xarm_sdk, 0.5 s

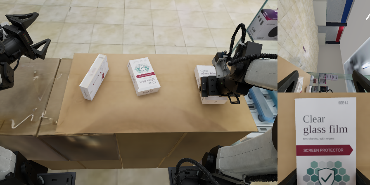R 295 -332 35, 44 -3 -90, -4 -100 1, 82. L 450 259 183, 86 -51 -2, 3 0 100, 93. Camera -52 -20 558, 55 -6 -84, -5 -100 4
right.set_servo_cartesian([294.9, -332.5, 35.4, 179.4, -25.9, -2.2])
right.set_gripper_position(737)
left.set_servo_cartesian([449.5, 258.6, 183.0, 91.3, 0.8, 59.2])
left.set_gripper_position(845)

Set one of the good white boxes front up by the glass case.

right.set_servo_cartesian([294.0, -331.1, 23.0, 180.3, -24.0, -2.3])
right.set_gripper_position(717)
left.set_servo_cartesian([449.4, 258.5, 183.1, 91.3, 0.9, 59.2])
left.set_gripper_position(847)
